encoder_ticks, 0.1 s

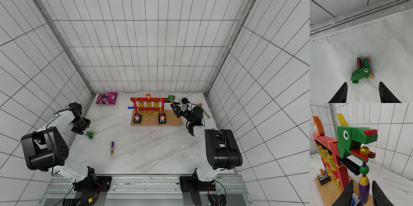R joints 0 97 41 57 -43 1, 436 -187 200, 73 68 -1, 68 -73 -2, 29. L joints 21 98 70 -54 -8 -53, 303 444 74, 6 20 -98, 96 -27 0, 51. Camera -47 -62 794, 64 1 -77, 0 -100 -1
2045,3154,2510,2694,1560,2060,29,2286,3164,2846,1431,1952,1442,51

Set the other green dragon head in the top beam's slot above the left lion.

2045,3154,2510,2694,1560,2060,30,2297,3176,2790,1507,1956,1458,51
